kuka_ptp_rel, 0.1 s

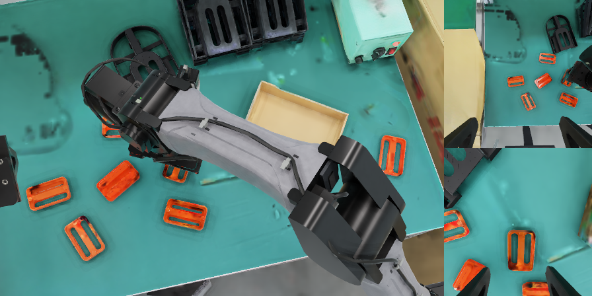R joints 44 125 105 -65 10 71, 332 56 66, 16 -6 -99, -46 -89 -2, 62. L joints 12 77 99 -84 7 12, 276 273 312, 48 -2 -88, -2 -100 1, 92. Camera 81 31 822, 30 -6 -95, -21 -98 0

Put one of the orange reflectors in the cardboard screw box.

R: PTP_REL {A1 0.02, A2 -0.11, A3 -0.51, A4 0.36, A5 0.12, A6 0.08}
R: GRIP(61.9)
